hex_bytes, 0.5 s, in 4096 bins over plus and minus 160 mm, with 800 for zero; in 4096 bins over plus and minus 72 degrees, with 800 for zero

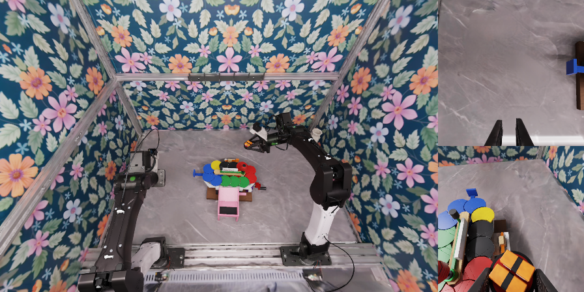R 152 663 557, -84 51 16, 20 1 98, 41. L -258 671 385, -1 82 57, 100 0 2, 14. Camera 883, 0 77 64, 100 0 0

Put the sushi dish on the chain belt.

7D26FFB409C78017019CC800800800800800800D94
